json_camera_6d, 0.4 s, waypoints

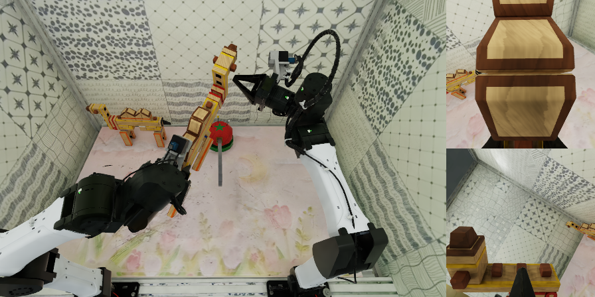R 36 -171 571, -88 -46 13, 7 14 99, 0. L -101 43 557, 27 -37 89, 90 43 -9, 31. Camera 869, 0 -63 -77
{"right": {"position": [0.036, -0.171, 0.571], "rotation": [0.468, -0.879, 0.094, 0.068, 0.142, 0.988], "gripper": 0.000}, "left": {"position": [-0.101, 0.043, 0.557], "rotation": [0.346, -0.823, -0.451, 0.900, 0.427, -0.090], "gripper": 0.031}}

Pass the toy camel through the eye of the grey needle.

{"right": {"position": [0.041, -0.113, 0.563], "rotation": [0.469, -0.880, 0.083, 0.032, 0.111, 0.993], "gripper": 0.000}, "left": {"position": [-0.098, 0.047, 0.562], "rotation": [0.371, -0.822, -0.431, 0.891, 0.446, -0.084], "gripper": 0.000}}
